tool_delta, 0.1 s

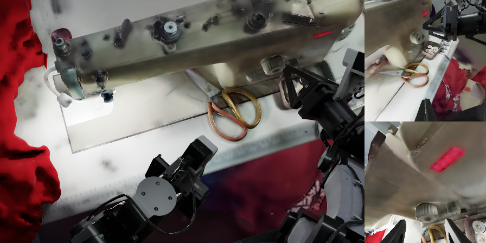R 214 852 348, -47 25 85, 67 73 16, 54. L 38 826 183, 62 42 66, 73 0 -69, 0. Camera 989, 0 96 29, 100 0 0

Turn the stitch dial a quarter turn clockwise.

R509486472503496498501 L500500500
